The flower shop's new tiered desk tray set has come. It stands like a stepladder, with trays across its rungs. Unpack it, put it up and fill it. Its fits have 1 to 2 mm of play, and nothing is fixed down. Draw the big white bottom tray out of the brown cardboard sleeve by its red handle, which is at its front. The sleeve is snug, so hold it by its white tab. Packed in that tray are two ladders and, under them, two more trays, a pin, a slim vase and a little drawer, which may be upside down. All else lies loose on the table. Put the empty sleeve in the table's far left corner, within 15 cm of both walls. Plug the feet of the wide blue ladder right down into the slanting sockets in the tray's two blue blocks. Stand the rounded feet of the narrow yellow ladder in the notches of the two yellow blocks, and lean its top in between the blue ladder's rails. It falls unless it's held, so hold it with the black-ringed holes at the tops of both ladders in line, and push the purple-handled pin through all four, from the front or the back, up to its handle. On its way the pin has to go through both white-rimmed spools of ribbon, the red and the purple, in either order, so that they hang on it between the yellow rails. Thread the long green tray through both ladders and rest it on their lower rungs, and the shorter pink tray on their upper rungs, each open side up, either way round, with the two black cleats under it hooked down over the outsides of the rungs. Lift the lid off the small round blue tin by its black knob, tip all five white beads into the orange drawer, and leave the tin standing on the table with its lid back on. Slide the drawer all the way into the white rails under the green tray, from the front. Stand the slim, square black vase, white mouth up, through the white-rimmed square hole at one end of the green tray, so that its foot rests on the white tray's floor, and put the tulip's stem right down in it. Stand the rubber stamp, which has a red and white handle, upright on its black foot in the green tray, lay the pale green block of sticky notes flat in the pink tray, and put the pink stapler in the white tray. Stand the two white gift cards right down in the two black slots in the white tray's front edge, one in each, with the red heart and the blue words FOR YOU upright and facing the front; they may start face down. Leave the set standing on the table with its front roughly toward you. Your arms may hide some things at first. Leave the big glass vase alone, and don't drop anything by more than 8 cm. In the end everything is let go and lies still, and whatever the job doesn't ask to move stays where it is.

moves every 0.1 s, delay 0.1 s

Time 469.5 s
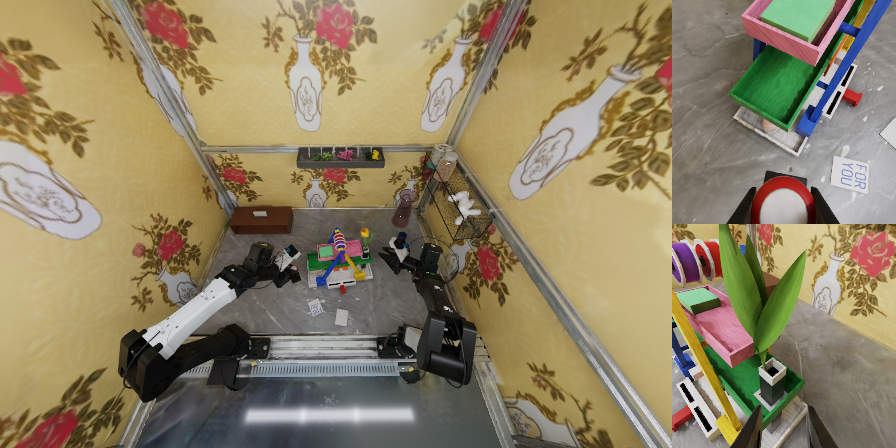C549 R545675359425524562563494578030 L458680342556573539559499419035

L517472515505523494490
L515475519505519494490
L514478522504516495490
L512480522503513495490
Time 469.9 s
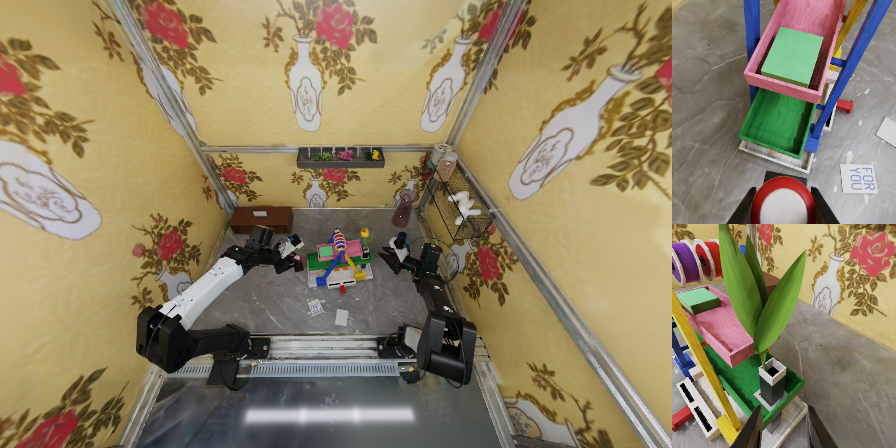C549 R545675359425524562563494578030 L461675350563571531544499410035

L516484518503511495490
L520489511503510495490
L519489506503508495490
L520492504502506495490
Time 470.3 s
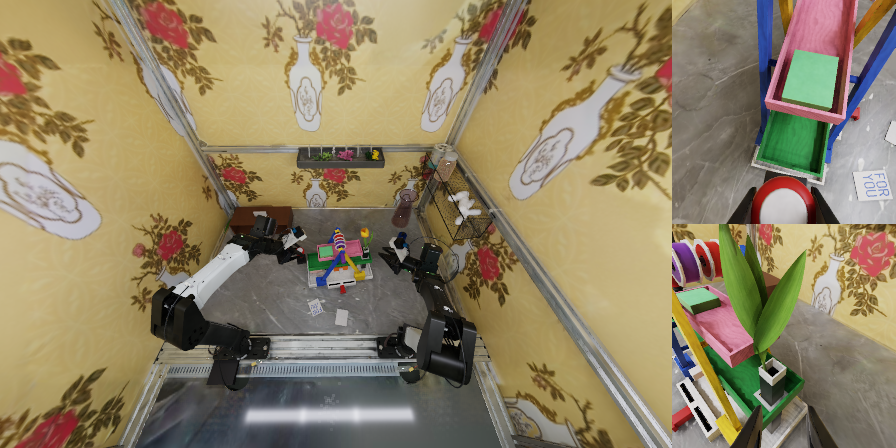C549 R545675359425524562563494578030 L463675356565571527539499408035

L522492502503505495490
L524493503503505495490
L521492504503504495490
L517493504502502495490
